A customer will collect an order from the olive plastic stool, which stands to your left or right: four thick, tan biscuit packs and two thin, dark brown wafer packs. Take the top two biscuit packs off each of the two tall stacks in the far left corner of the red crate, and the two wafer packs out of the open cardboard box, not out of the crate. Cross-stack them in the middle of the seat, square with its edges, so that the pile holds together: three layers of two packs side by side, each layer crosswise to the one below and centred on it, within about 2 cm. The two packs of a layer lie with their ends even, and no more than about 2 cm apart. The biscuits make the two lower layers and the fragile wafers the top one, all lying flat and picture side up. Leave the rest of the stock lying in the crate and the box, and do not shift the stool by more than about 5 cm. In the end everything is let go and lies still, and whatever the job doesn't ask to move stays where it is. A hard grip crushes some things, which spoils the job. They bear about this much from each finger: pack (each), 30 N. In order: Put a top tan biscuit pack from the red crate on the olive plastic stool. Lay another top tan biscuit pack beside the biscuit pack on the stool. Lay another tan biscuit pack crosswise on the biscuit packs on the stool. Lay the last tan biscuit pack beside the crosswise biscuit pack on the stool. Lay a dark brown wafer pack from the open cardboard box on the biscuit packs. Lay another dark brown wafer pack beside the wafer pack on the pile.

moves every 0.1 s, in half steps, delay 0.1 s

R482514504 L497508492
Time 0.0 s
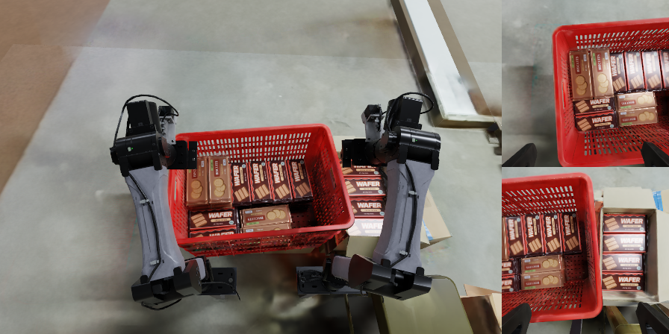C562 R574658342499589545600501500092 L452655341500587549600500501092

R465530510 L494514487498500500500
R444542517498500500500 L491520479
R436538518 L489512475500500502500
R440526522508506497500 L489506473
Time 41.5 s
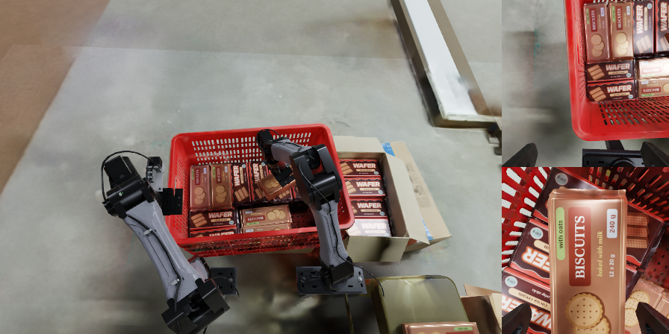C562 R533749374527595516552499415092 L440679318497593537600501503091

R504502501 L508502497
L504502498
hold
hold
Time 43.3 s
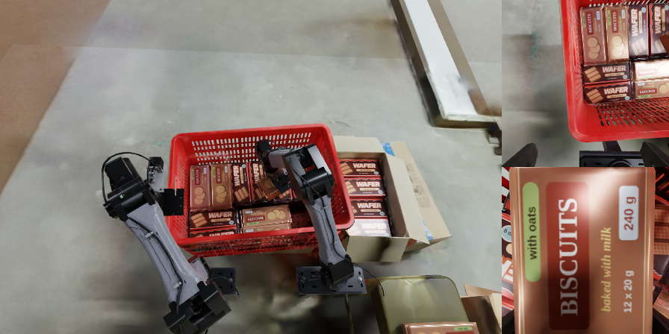C562 R533762374528594517552500415092 L441680318499593537600500503091

R498502500498494500495
R500502498498494500492
R500502498498496500492
R500502498498498500492
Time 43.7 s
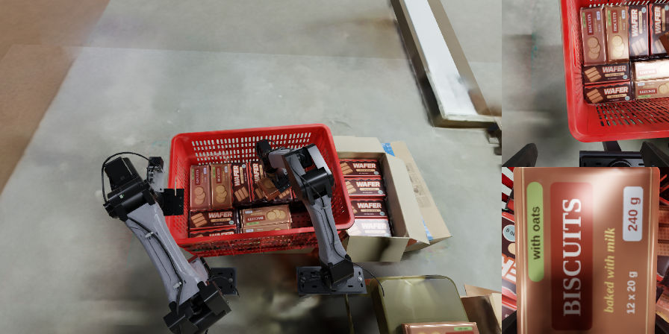C562 R533762374528594518554500416082 L441679318499593538600500503091

R498502500498498500492
R498502500498500500492
R498500500498500502492
R498500500500500502495
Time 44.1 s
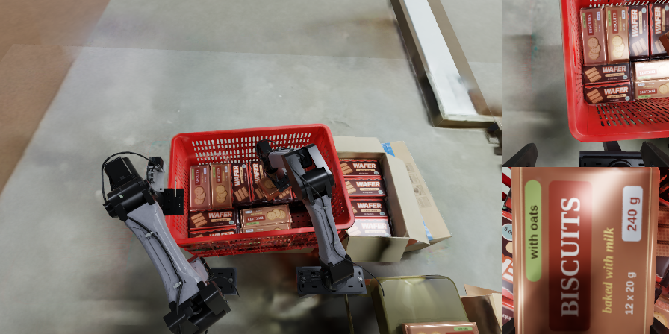C562 R533762374528594517554499416077 L441679318499593537600500503091

R498500500500500502495
R498486500500500502506
R498474500
R498452500
R498432500
R497392504
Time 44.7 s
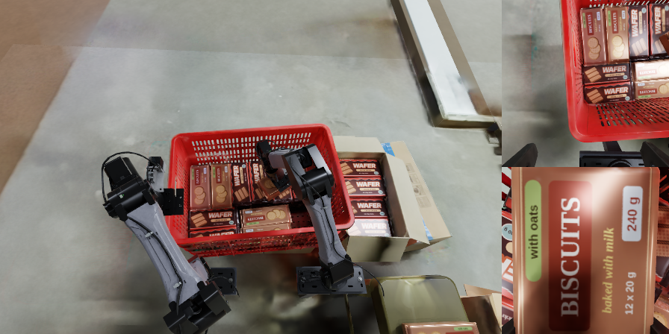C562 R533762374529594517554499416077 L441679318499593537600500503091

R493354507
R490358519506502501500
R489332528512502502500
R494320519510504503500
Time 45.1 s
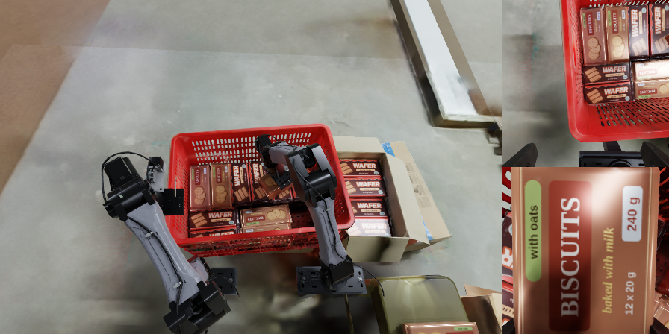C562 R532751374529595514554496416077 L441679318499593537600500503091

R501352506506504501500
R510340497508506501500
R518330486508508499500
R518354486506508499500
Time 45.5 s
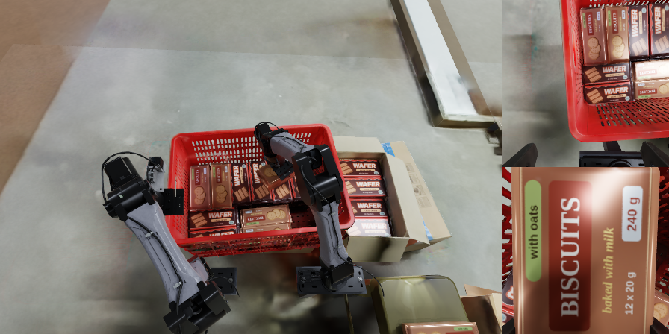C562 R532736374529595513555495416077 L441679318499593537600500503091

R530340480510510501500
R544332468512512500500
R540360469510510499500
R555356457510512499500
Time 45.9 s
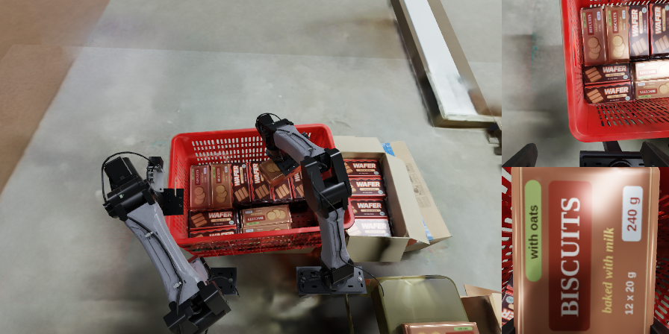C562 R534720371529595513554495416077 L441679318499593537600500503091

R570358447510516499500
R563382454510514499500
R577384436510514499500
R586392419508514497500
